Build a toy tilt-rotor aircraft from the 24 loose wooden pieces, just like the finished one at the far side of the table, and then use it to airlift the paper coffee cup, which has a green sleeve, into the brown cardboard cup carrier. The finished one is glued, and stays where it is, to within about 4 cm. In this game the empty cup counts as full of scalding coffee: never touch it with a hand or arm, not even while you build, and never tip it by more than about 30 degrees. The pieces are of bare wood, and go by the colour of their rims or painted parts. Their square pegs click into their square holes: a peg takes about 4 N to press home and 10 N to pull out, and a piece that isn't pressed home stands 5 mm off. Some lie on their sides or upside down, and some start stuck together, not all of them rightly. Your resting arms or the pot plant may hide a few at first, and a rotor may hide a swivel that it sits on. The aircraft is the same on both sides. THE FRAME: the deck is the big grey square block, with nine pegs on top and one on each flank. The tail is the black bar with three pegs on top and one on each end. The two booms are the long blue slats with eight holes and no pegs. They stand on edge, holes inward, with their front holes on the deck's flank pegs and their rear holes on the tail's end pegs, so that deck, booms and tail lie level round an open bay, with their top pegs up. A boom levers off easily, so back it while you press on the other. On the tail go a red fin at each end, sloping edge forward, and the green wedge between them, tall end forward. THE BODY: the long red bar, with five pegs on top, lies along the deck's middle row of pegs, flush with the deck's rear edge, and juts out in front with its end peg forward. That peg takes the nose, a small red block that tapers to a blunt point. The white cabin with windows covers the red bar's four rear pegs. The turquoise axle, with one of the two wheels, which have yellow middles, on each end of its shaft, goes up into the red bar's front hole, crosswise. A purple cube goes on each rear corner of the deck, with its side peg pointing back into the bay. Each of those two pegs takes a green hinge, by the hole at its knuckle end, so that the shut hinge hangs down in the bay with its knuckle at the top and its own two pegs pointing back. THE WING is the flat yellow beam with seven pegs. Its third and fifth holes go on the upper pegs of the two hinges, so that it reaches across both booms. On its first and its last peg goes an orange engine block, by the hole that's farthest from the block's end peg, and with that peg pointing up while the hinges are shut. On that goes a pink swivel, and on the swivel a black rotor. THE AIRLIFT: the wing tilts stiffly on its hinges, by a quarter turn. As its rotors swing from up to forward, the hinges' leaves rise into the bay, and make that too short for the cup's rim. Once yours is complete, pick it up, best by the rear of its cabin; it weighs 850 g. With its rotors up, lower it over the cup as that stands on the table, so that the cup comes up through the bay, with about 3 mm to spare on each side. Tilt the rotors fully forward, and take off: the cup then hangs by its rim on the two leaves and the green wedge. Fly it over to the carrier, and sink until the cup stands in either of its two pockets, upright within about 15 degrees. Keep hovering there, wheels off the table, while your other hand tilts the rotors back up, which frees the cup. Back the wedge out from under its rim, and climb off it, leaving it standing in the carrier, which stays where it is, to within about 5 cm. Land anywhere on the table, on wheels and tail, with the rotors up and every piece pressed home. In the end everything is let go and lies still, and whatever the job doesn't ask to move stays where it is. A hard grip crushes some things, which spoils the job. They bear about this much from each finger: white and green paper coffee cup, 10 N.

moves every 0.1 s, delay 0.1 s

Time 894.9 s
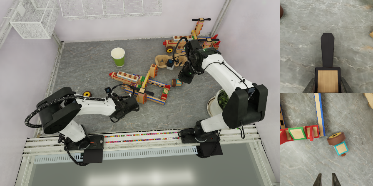C562 R554677364483597519547491588014 L458705343470573561589498546031

L492510496498500503490
L492509496498500503490
L492508496498500503490
L492506496498500502490
L492506496498500502490
